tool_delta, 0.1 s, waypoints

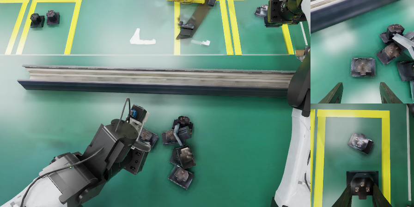R 339 629 598, 1 87 50, 100 0 -2, 32. L -84 631 207, 30 77 56, 88 0 -48, 57. Camera 699, -5 89 44, 100 6 0

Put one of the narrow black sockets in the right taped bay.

R483504528500501500468 L500504523499500500501
